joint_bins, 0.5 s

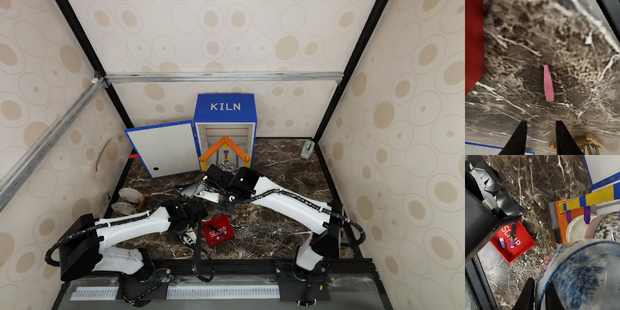R joints 64 92 95 -71 11 -18, 189 3 245, 31 25 -92, 94 -23 26, 10. L joints -57 76 43 -59 -15 82, 144 173 71, 21 16 -97, -66 75 -2, 31. Camera -145 -36 907, 64 0 -77, -1 -100 0

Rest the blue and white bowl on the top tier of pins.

128 127 127 129 128 127 8 128 128 128 128 128 128 86
